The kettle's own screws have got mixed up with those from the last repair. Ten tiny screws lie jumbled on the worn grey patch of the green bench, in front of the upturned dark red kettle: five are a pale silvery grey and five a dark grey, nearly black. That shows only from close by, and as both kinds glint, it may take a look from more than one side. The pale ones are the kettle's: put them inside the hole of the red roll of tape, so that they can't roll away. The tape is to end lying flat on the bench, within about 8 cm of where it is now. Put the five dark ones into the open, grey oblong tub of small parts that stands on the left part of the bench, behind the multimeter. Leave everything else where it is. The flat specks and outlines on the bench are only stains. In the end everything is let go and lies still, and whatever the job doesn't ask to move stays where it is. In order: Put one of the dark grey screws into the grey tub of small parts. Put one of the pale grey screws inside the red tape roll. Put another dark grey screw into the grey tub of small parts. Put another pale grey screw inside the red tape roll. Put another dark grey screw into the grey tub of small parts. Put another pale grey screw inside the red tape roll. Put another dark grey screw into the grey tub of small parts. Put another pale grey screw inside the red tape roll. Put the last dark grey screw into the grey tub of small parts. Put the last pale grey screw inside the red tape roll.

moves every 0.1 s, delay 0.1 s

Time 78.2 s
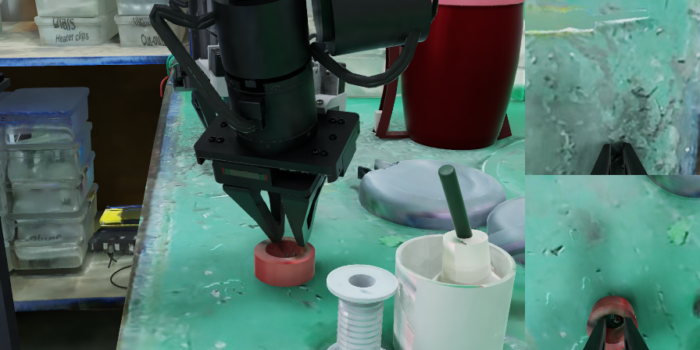C520 R506556370511595528592500461018 L489561435507591460402499481013

L499500501500500500495
L499500501500501500495
L498500501501500500495
L498500501500500500495
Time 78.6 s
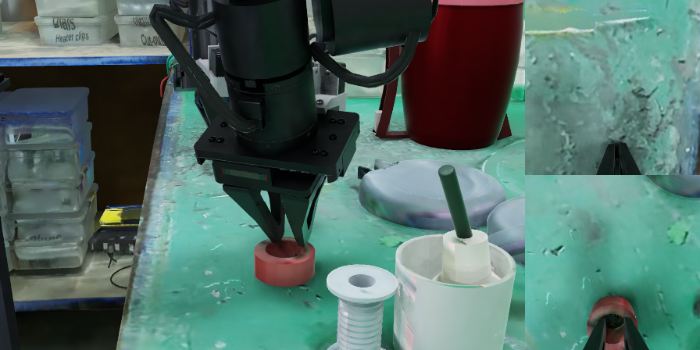C520 R506556370511595528592500461018 L489561435507591460402499481006

L500493501500500500495
L500486500500500499508
L501475500499501498500
L502464499498501496500
L503465499498500496500
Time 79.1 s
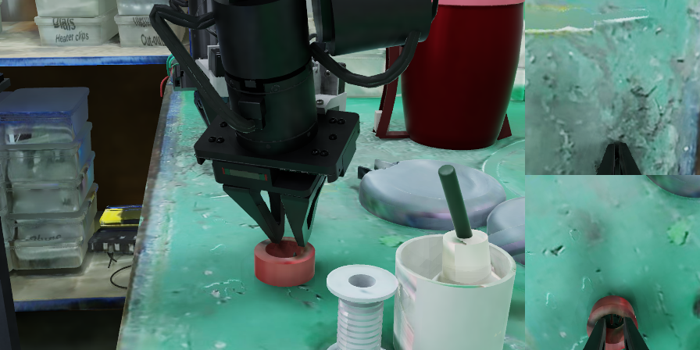C520 R506556370511595528592500461018 L488561435506592461402498481006

L505466497497500495500
L507466496497500494500
L507467496497501493500
L508467496497501493500
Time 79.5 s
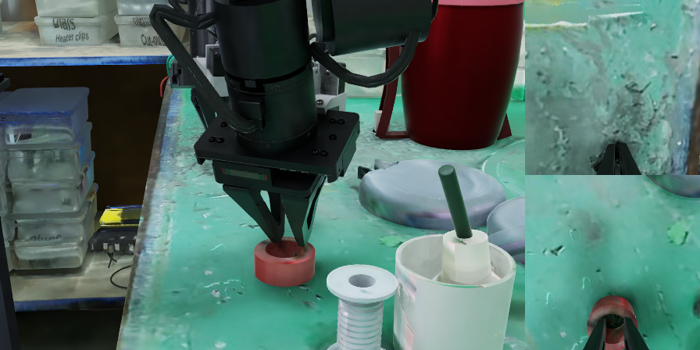C520 R506556370511595528592500461018 L487561436504592462402496481006

L508467496497501493500
L508469496497500493500
L506477497497500495500
L503490499
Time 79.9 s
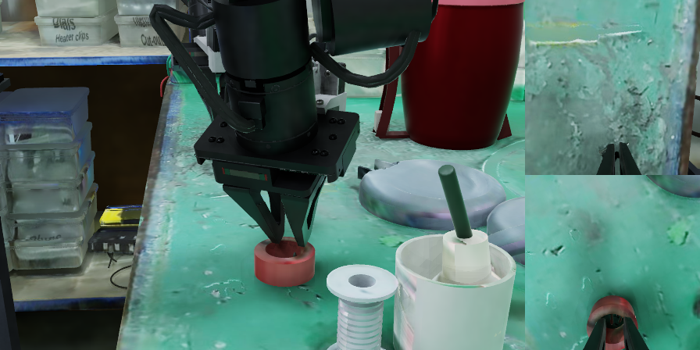C520 R506556370511595528592500461018 L489554435508591459402500481006

hold
L499507501
L499507501
L499507501
L499506501
L499506501
L498506501
L498506500
L498506500
L498506501
L498506501
L498506501
L498506500
L498506501
L498505501
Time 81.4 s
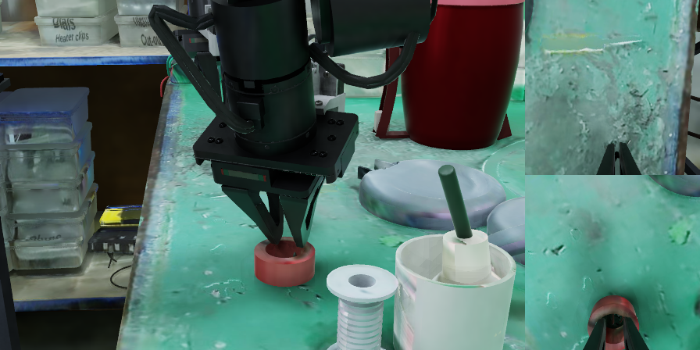C520 R506556370511595528592501461018 L490552435510590459402502481006

L499503500
L499501500
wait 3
R500491501 L499489500
R500481501 L499477500
R499467508501501499500 L505459508500497499500
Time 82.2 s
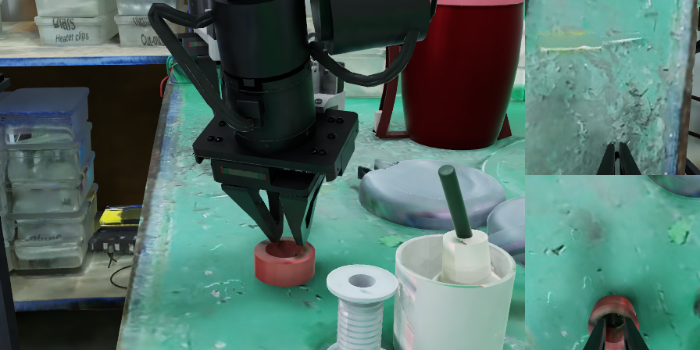C520 R506556370511595528592501461018 L489552435508591459402500481006

R500454514502503498500 L513441514498493497500
R499459524503504496500 L520444524497490496500
R496470534504505497500 L524451536497487496500
R493484539505506498500 L525457542496485495500
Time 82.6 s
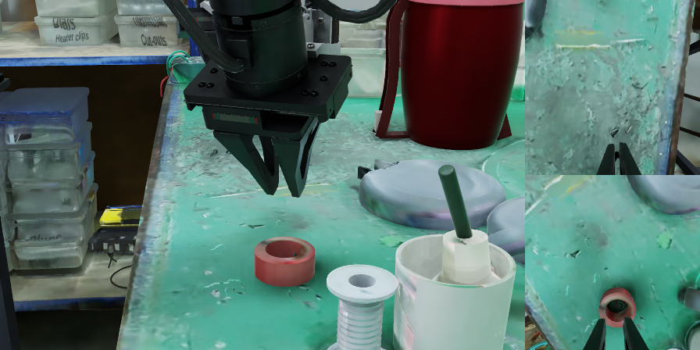C520 R505545373514595529592498460018 L491546439508591460403499477006

R493497529504506501500 L519460529496489494500
R496504528505507500500 L520460525496489493500
R501503530506508497500 L522461526495488493500
R501501537507508495500 L526461532495486492500
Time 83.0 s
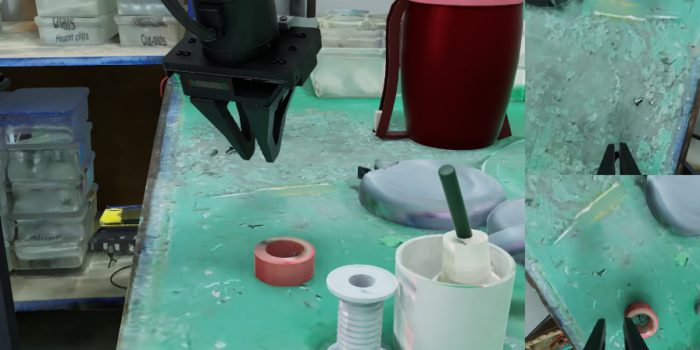C520 R500544382513594531591501458018 L497544451512592462406498465006

R505497533506506494500 L524461527495487492500
R508495534507507493500 L526460529495487491500
R509496533507508492500 L527459528495487490500
R506498538508508493500 L531458532495486490500
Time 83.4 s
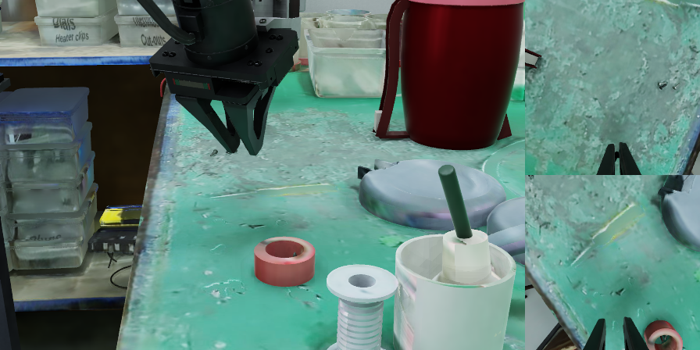C520 R497545391516593533589502454018 L501543461516591463412497453006

R507497532506507493500 L526460525495488490500
R509496533506507493500 L528461528496487490500
R509496533507508492500 L526466528496487491500
R507496537507509492500 L531465533496485491500
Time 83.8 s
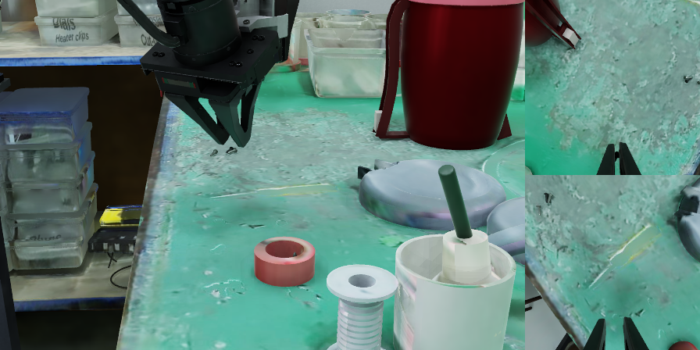C520 R494545400518591536587502451018 L507540471523591464418498443006

R508496531506508492500 L527468528496488491500
R510495531506508492500 L528472530496487492500
R512495532506509491500 L527479530497487494500
R510495536506510491500 L531479534497485494500
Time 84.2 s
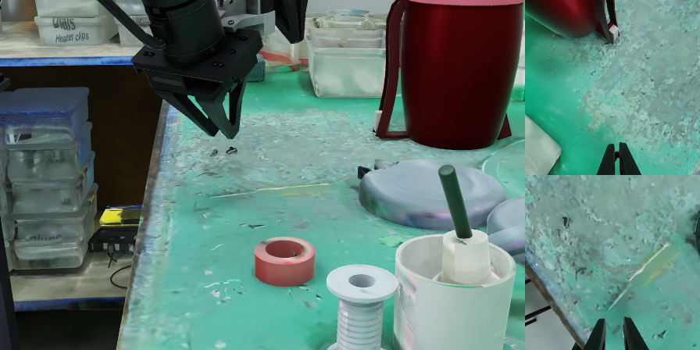C520 R492546409521589539585503447018 L513536481531589466425500434006

R510494531505508492500 L525484528497488496500
R510494531506509492500 L523488531497487497500
R511494532506510491500 L523490532497487498500
R509496537507510491500 L527489537497485497500
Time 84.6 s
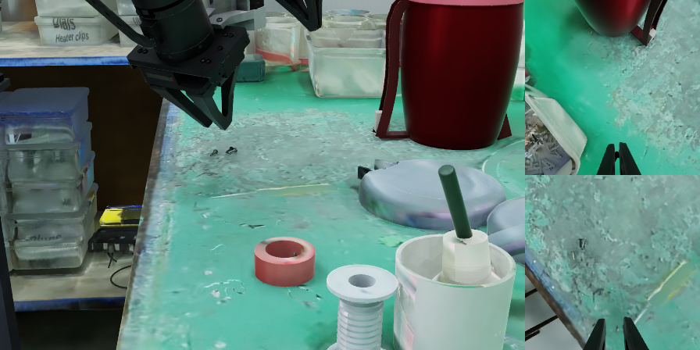C520 R489547418525588541583502444018 L520533491537587468434501425006

R508496532506508492500 L522488531498487497500
R509498532506508492500 L521489532498487497500
R511501531506509492500 L522489533498486497500
R509504536506509492500 L527489538498484496500
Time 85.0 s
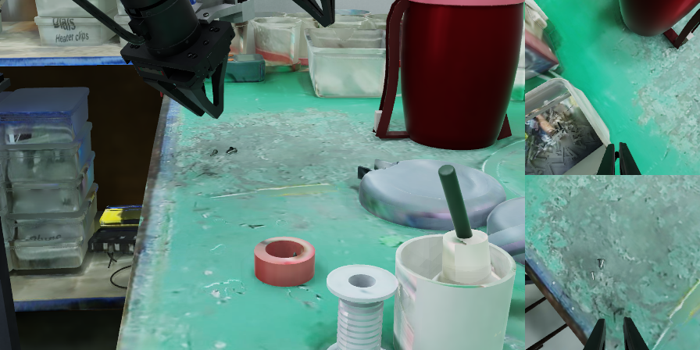C520 R487546427530585543581502441018 L526533501542586471443500418006

R508506531505508494500 L521491533498487497500
R509516526504507495500 L518493532499487497500
R512524519503508496500 L516494528499488498500
R513529518503507496500 L517494526500489497500
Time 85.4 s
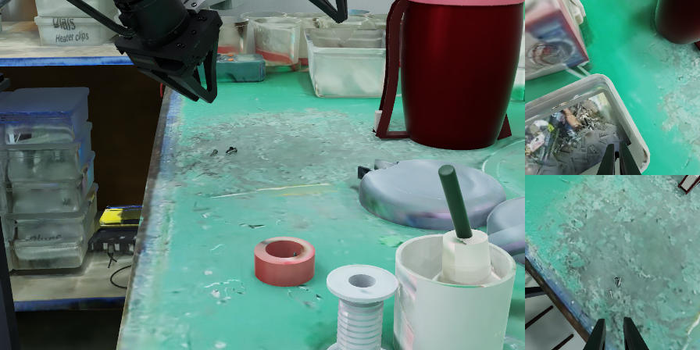C520 R485544435535582546579501438017 L531533510546585474453498412006

R510530517502506497500 L517495526500489497500
R509526516502505497500 L512495523501490498500
R511522513502505496500 L510497519501491498500
R512521510502504496500 L508498515501492498500
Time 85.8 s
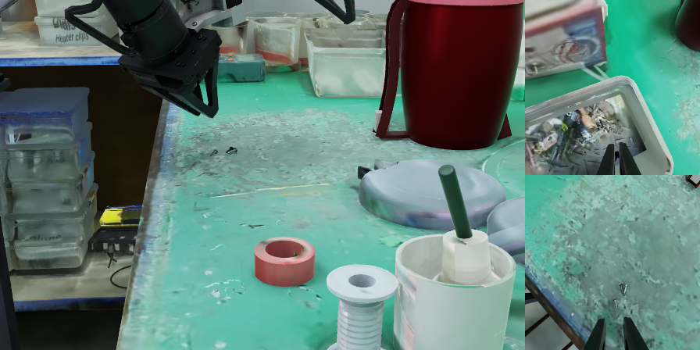C520 R485549438536581546577502436017 L535535516548584476459497409006

R511522508501504497500 L508499513501493497500
R510523508501504497500 L509501513501493497500
R509523508501503498500 L509503514502493497500
R509524508501503498500 L511501515502492495500
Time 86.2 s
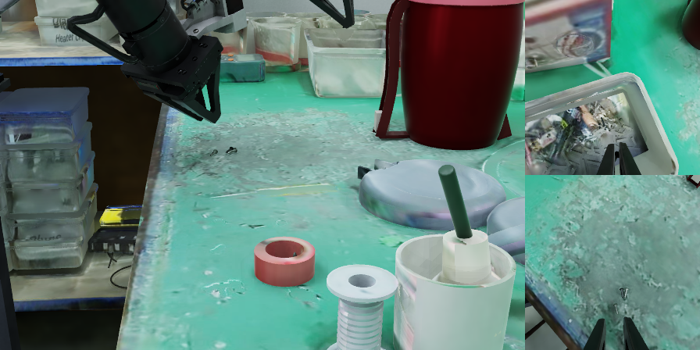C520 R485551439537581546577501436017 L534537517547585477462495408006

R509522508501503498500 L512500515502493495500
R508520508501503498500 L512494514503494494500
R508517507501503498500 L514485513503495492500
R508516507501503497500 L513485512503496493500
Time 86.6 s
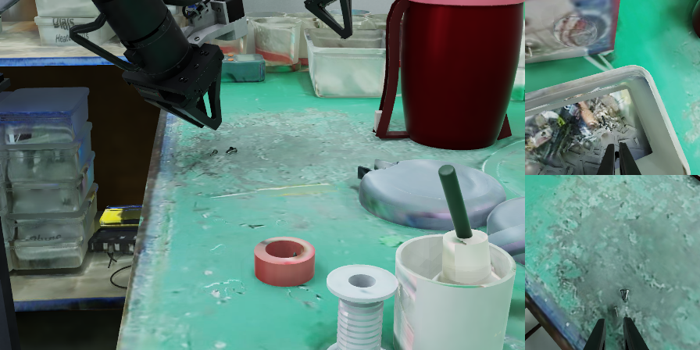C520 R486553439537581546576502435017 L534540518546586477465494407006

R508516507501503498500 L512486511503496493500
R508516507501503498500 L511486511503496493500
R507514506 L511486510503496494500
R506506504501502498500 L507488507502497495500
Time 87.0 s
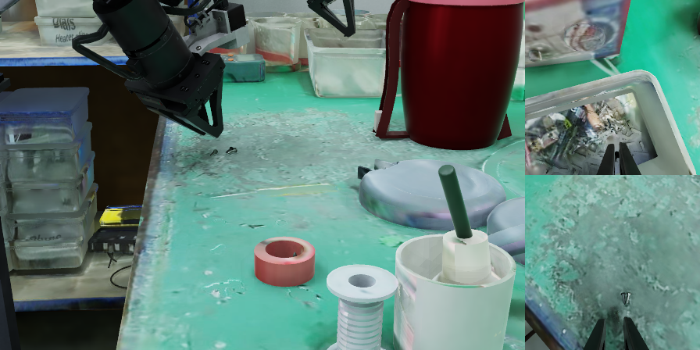C520 R486557440538581545576502435017 L536540519548585480467496406006

R506498504501501497500 L504489503501499497500
R505495503 L503490501
R502497502 L501491499
R501498501 L500493499
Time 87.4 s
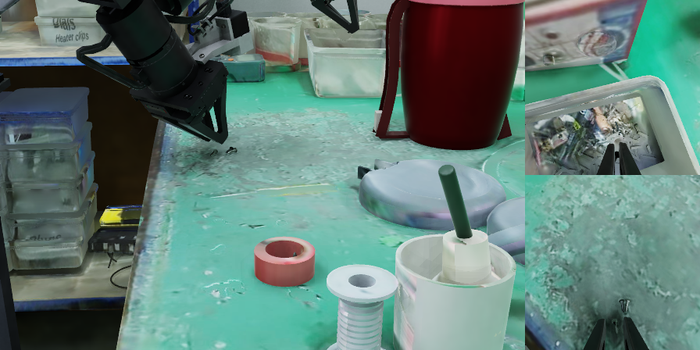C520 R487558440540580545575500433017 L537538521551584482468498405006

L499496499
L499496499
L499496499
L499496499
L499497499
L499498499
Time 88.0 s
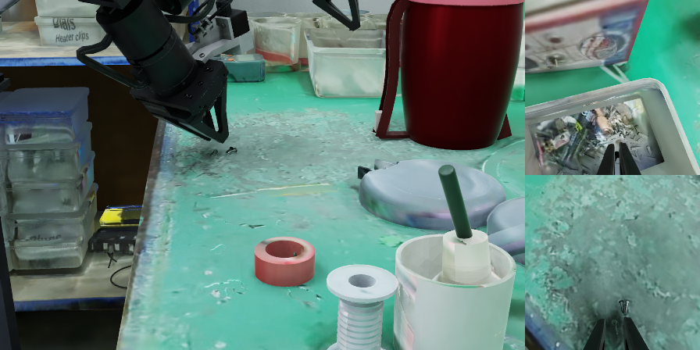C520 R488557441540580545575500433017 L538538521552584482468499405006

L499498499
L498498499
L498500499
L498501499
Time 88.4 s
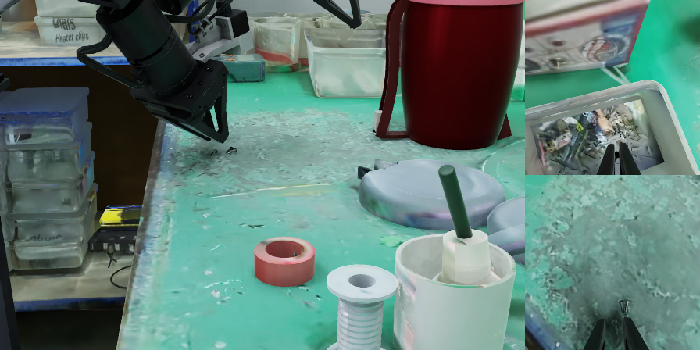C520 R488557441540580545575500433017 L538537521552583482468499405006

L498501499
hold
hold
hold
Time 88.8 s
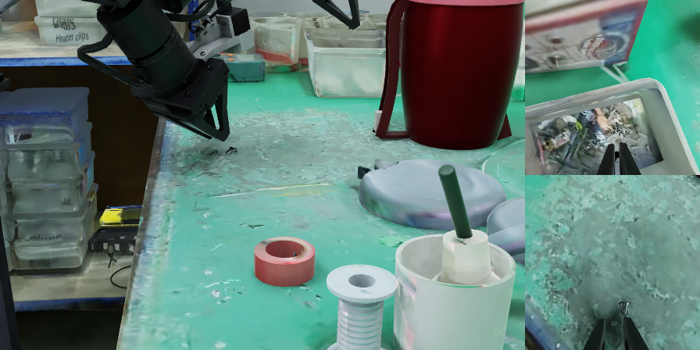C520 R488557441540579545575500433017 L537537521551584482468499405006

hold
R500505498 L500508500
R501510496499501502500 L500515499
R501512496 L500522499
R501513496 L503520500
R502510496499501502500 L507512501501500495500
R503507497 L509502501501500494500
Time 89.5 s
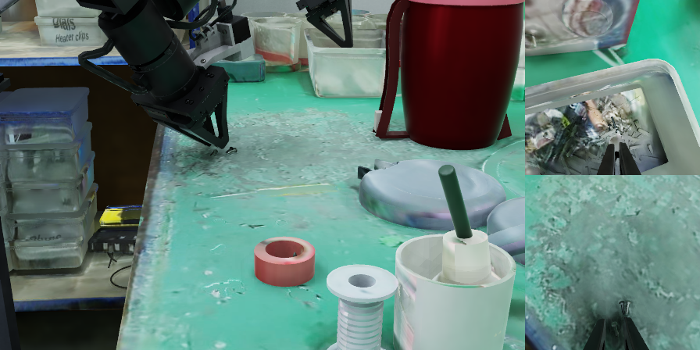C520 R487559441539581544575500433017 L535547520547586481469496405006

R503506497 L510498501501500493500
R502506497 L509497501501500493500
R502506497 L507500500501500495500
R502506497499500501500 L507502500501500496500
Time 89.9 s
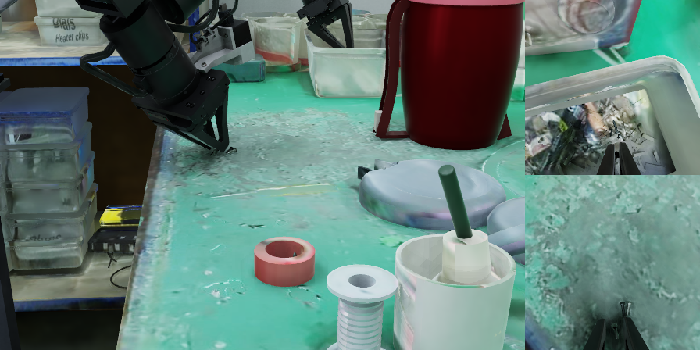C520 R488560441539581544575500433017 L535549520548585481468497405006

R502506497 L507500500501500496500
R502506498 L506503500500500496500
R501507497 L504505500
R501506497 L504504500
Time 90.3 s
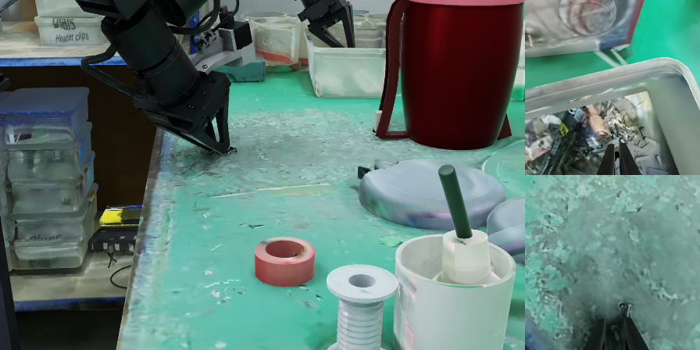C520 R488561441539581544575500433017 L536550521550585481468498405006

R502505497 L505499500500500497500
R502505497 L506496500500500496500
R502504497 L505496500500500497500
R502504497 L505496500500500497500
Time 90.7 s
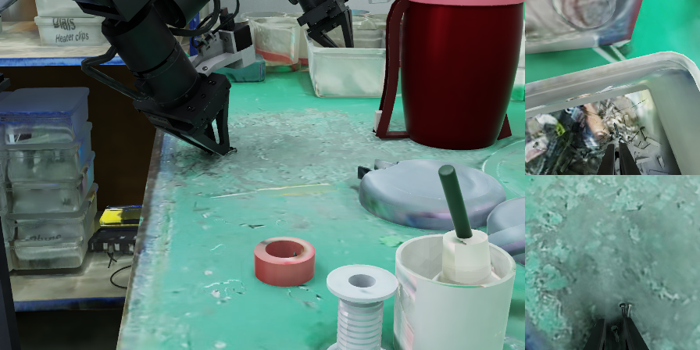C520 R488561441539581544575500433017 L536551521549585481468497405006

R501503498 L505497500
R500503498 L505497500
R500503498 L503498500
R500503498 L502499499
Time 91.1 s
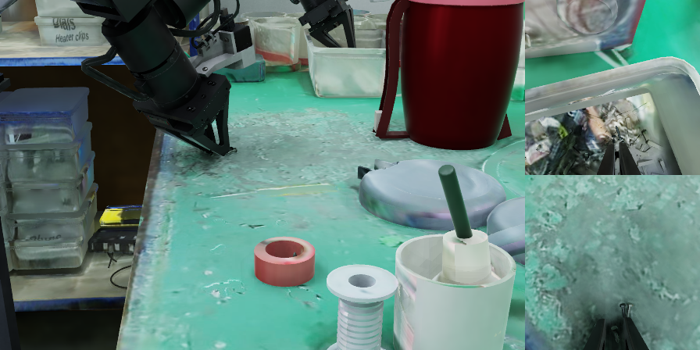C520 R488561441539581544575500433017 L537550521551584482468498405006

R501503498
R500503498
R501503498
R501503498
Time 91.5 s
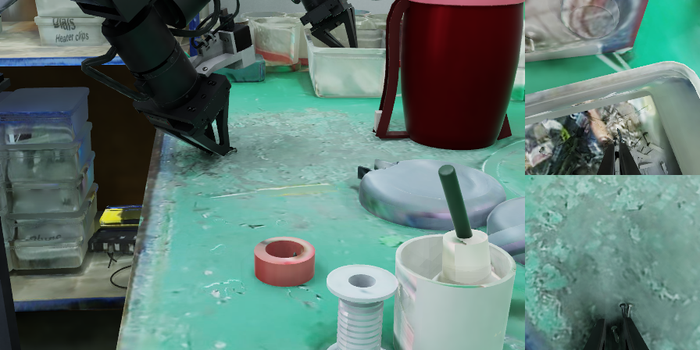C520 R488561441539581544575500434017 L537550521552584482468499405006

R500503498
R500503498
R500503498
R500502498499501501495 L499499499500500500514
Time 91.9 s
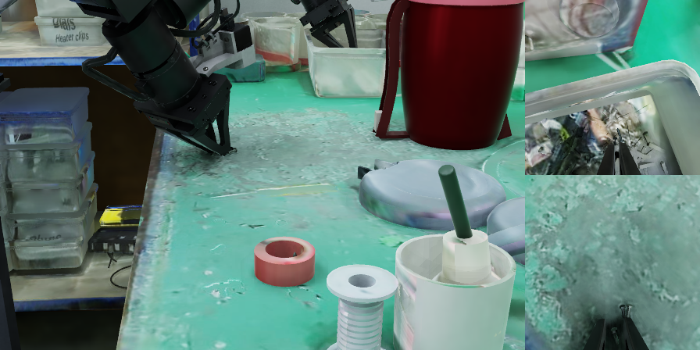C520 R488561441539581544575500434017 L537550521552584482468499405006

R499501498499501502495 L499499499500500500512
R499501498499501502495 L500499499500500500507
R499501497499501502495 L501498499
R498501497499501502495 L501498500
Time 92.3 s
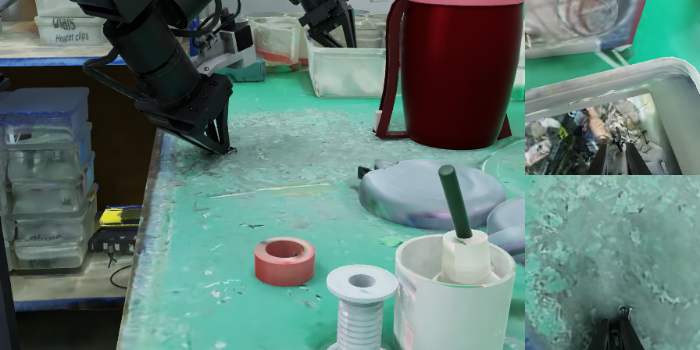C520 R488561441539581544575500434011 L537551521551584482468499405018

R498501497499501502495 L501498500
R498501497499501501495 L501498500
R498501496499501501495 L501498500
R498501497
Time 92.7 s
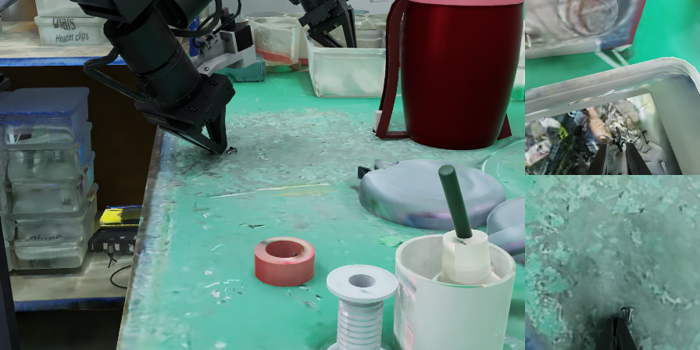C520 R488561441538581545575501434005 L537551521551584482468498405018

R498501497
R499501496499501501508
R499501497 L501498500
R499501497 L501498500
R499500497 L501498500
R499500497
R499500497
R499500498
R499500498
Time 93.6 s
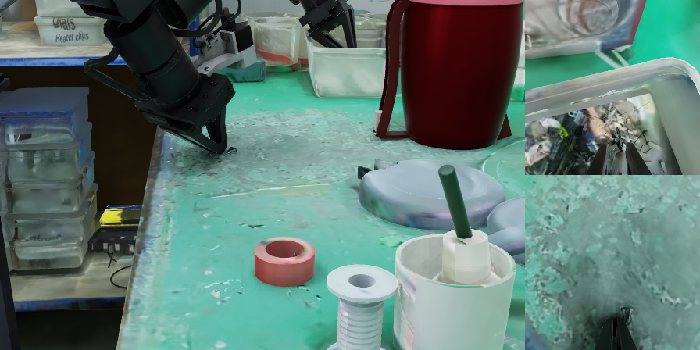C520 R488561441538581545575501434005 L537550521551584482468499405018

R499500498
R499500498
R499500498
R499500498
R499500498
R499500498
R499500498
R499500498
R499500498
R499500498
R499501498
R500490499 L500488500
R501480499501500499500 L500476500500500499500
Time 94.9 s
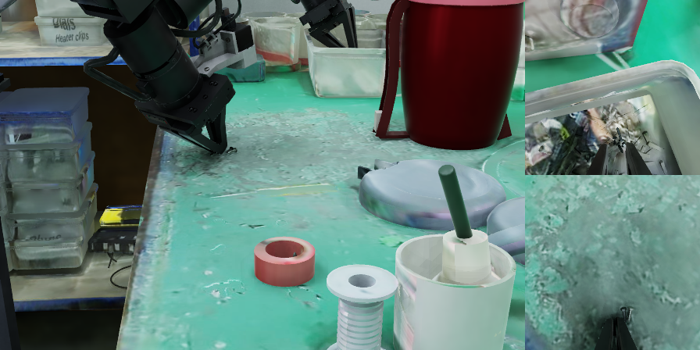C520 R488561441538581544575501433005 L537550521552584482468499405018

R502461502503500497500 L497458498501502499500
R505442508506499494500 L492448494501503502500
R508432510508498493500 L483458481502505504495
R514424511510498492500 L475475470502506506495
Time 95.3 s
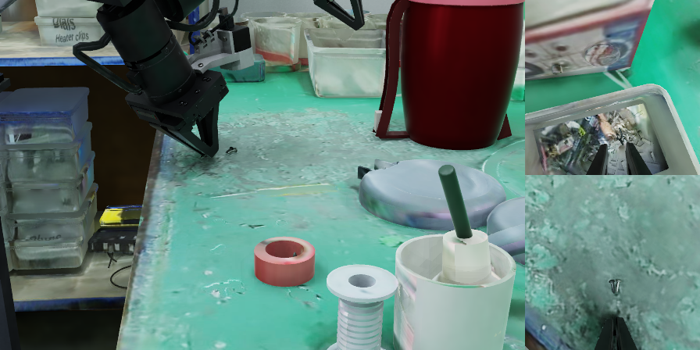C520 R485559435535586537573499431005 L540533521557580483468502405017

R519422510511498491500 L465507460502507512495
R517436512511497491500 L473521468502506512495
R515451504510497493500 L476524471503505510495
R515461497509496494500 L476523474504504508495
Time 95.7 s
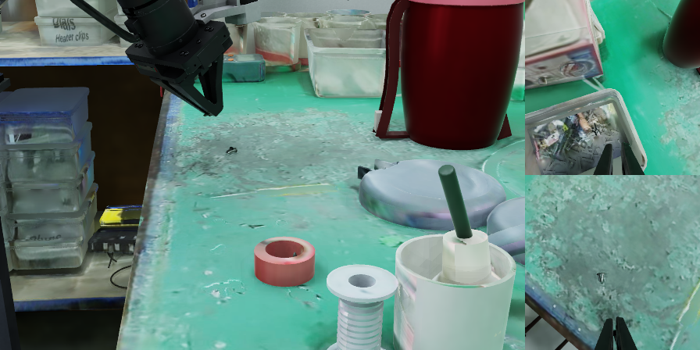C520 R488547431537586535570499429005 L533525509553582478461501408008

R518464489508496494500 L473520470505505507495
R517464496509495492500 L483512477506504502500
R514466497510493493500 L486509473506504501500
R511470496509492494500 L484513474506504501500
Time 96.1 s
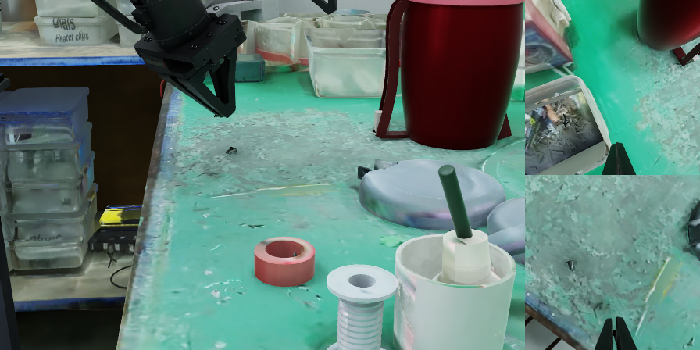C520 R492544420538587531567497426005 L525528499546586477456499410000

R511475490509493495500 L479518472506504503500
R511475496509493494500 L483518478505503503500
R512475496509493494500 L483518478505502503500
R513474497509492494500 L481519478505502503500
